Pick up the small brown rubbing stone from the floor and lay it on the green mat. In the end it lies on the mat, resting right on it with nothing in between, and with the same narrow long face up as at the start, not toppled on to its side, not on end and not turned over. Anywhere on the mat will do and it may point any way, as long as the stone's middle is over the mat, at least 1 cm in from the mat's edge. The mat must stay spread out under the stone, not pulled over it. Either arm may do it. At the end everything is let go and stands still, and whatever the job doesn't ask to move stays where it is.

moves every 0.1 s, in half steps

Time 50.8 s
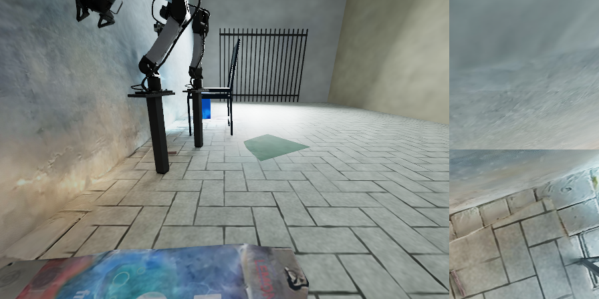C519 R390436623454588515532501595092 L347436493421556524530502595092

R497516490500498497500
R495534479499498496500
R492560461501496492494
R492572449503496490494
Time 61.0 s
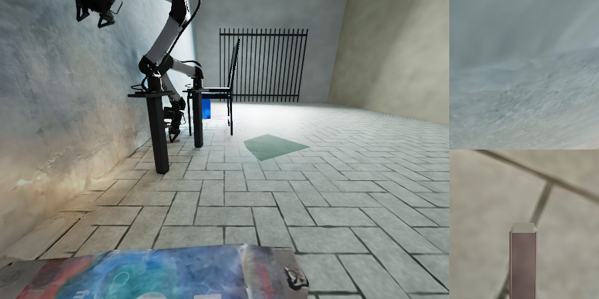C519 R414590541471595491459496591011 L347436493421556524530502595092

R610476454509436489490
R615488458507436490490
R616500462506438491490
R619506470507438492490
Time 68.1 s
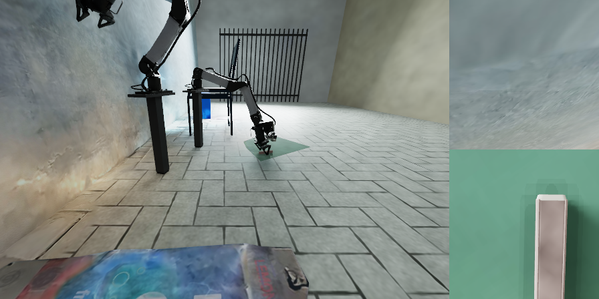C519 R568613558530595511529502404091 L347436493421556524530502595092

R494426492
R498390484
R514358472496500491500
R524338462492500486500
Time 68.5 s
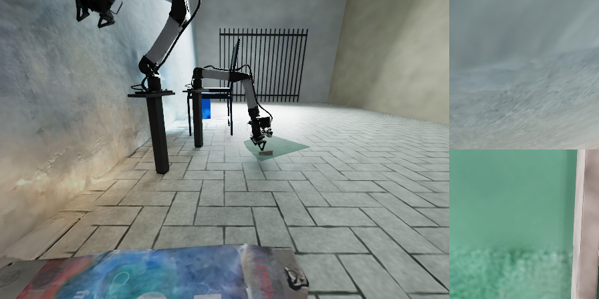C519 R561602559525596513529505404091 L347436493421556524530502595092

R525334459494500485500
R522380469493500488500
R521428477496500491500
R513464488497498492500
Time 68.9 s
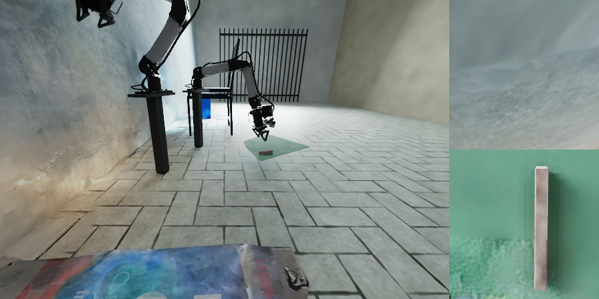C519 R564587556529595511528502404091 L347436493421556524530502595092

R506476491
R509474491
R513472488498498494500
R516470488498500494500
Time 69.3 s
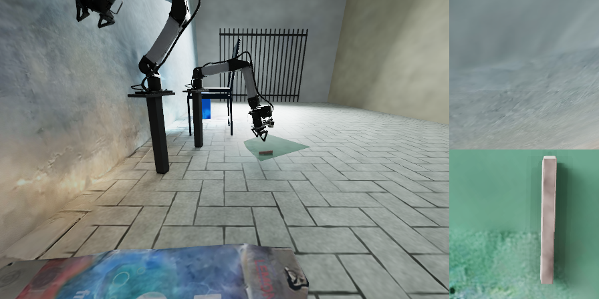C519 R562588556528595511529503404091 L347436493421556524530502595092

R521470487498500494500
R516478491
R506492498
R497502502
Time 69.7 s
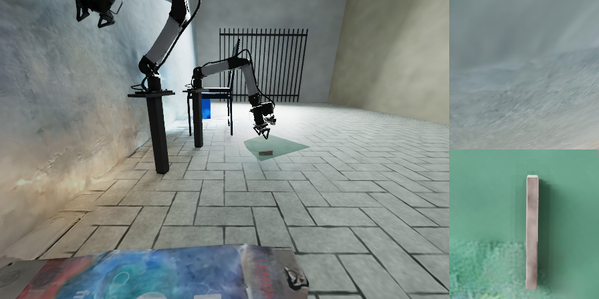C519 R565584555531594510529501404091 L347436493421556524530502595092

R494506502
R494506502
R494506502
R494506502
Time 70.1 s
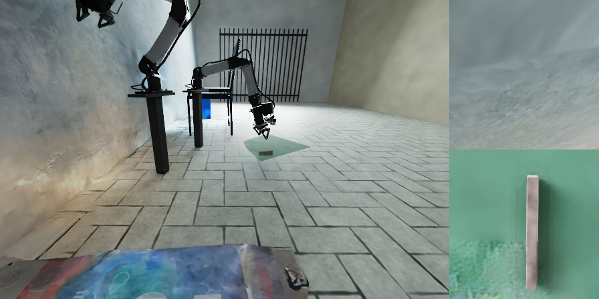C519 R565584555531594510529501404091 L347436493421556524530502595092

R497504502
R496504501
R496504501
R496504501
